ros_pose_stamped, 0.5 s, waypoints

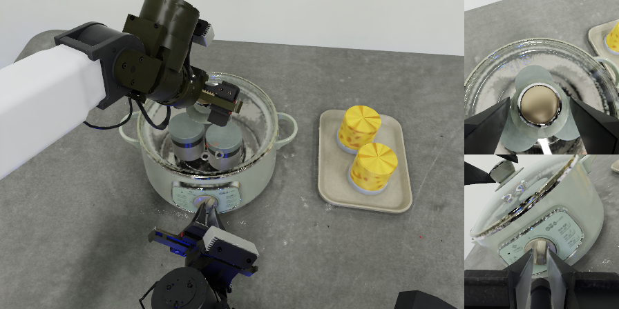R 340 71 93, 97 12 -20, -2 -81 -59, 14. L 489 87 185, 58 -25 -78, -39 -92 0, 65. Camera 73 6 605, 60 6 -80, 9 -100 0
right_pose: {position: {x: 0.3401, y: 0.0708, z: 0.0925}, orientation: {x: -0.749, y: 0.202, z: -0.585, w: 0.237}}
right_gripper: {position: 0.0136}
left_pose: {position: {x: 0.4895, y: 0.0874, z: 0.1852}, orientation: {x: 0.924, y: -0.189, z: 0.326, w: 0.069}}
left_gripper: {position: 0.0650}

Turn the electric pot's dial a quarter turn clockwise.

right_pose: {position: {x: 0.3407, y: 0.0708, z: 0.0915}, orientation: {x: -0.606, y: 0.487, z: -0.435, w: 0.454}}
right_gripper: {position: 0.0000}
left_pose: {position: {x: 0.4896, y: 0.0875, z: 0.1852}, orientation: {x: 0.924, y: -0.189, z: 0.326, w: 0.069}}
left_gripper: {position: 0.0662}
